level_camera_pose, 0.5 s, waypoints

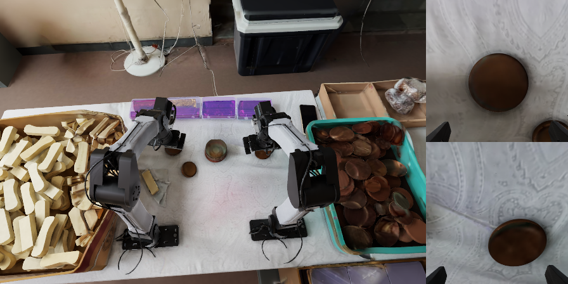R 171 818 400, -2 99 12, 99 0 16, 94. L -193 805 417, 2 99 15, 99 0 -14, 94. Camera 872, -2 88 47, 100 2 0
R543704350498599512599500516094 L452701354502599515599500486094

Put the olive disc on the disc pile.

R549708351499599516600500508095 L452708358502599516599500487095
